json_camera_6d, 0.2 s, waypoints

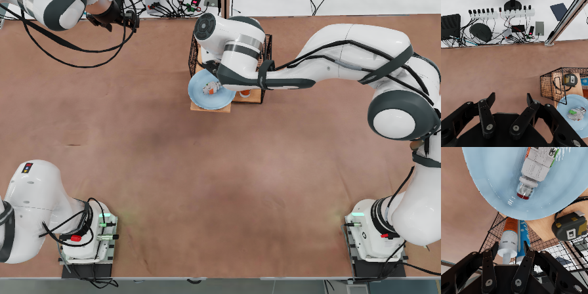R 96 -306 987, 38 0 93, -71 -64 29, 63. L -324 -392 877, 4 1 100, 100 7 -4, 80. Camera 1038, -1 -35 -94
{"right": {"position": [0.096, -0.306, 0.987], "rotation": [-0.595, 0.765, 0.247, -0.708, -0.645, 0.287], "gripper": 0.063}, "left": {"position": [-0.324, -0.392, 0.877], "rotation": [0.069, -0.998, 0.004, 0.997, 0.069, -0.044], "gripper": 0.080}}

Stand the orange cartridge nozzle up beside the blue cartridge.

{"right": {"position": [0.095, -0.304, 0.987], "rotation": [-0.594, 0.767, 0.242, -0.709, -0.642, 0.293], "gripper": 0.066}, "left": {"position": [-0.324, -0.391, 0.877], "rotation": [0.069, -0.998, 0.005, 0.997, 0.069, -0.044], "gripper": 0.080}}
